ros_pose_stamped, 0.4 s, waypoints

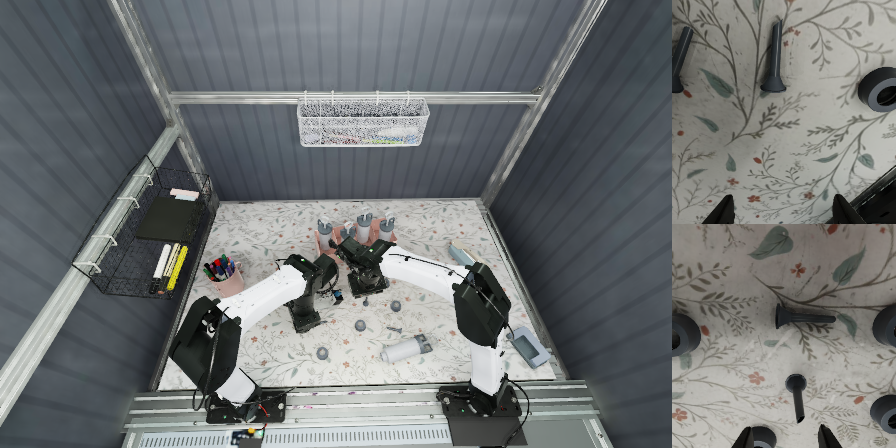R 291 -20 80, 16 2 -99, 21 -98 1, 38. L 194 167 94, -5 13 -99, -92 -38 -1, 55. Camera -127 74 900, 64 -1 -77, -2 -100 0
right_pose: {position: {x: 0.2909, y: -0.0198, z: 0.0798}, orientation: {x: -0.991, y: -0.105, z: -0.082, w: 0.002}}
right_gripper: {position: 0.0384}
left_pose: {position: {x: 0.1945, y: 0.1667, z: 0.0936}, orientation: {x: -0.830, y: 0.554, z: 0.056, w: 0.041}}
left_gripper: {position: 0.0552}

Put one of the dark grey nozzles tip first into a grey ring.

right_pose: {position: {x: 0.2892, y: -0.0241, z: 0.0871}, orientation: {x: -0.990, y: -0.103, z: -0.098, w: 0.008}}
right_gripper: {position: 0.0376}
left_pose: {position: {x: 0.1839, y: 0.1778, z: 0.0940}, orientation: {x: -0.813, y: 0.576, z: 0.071, w: 0.048}}
left_gripper: {position: 0.0561}
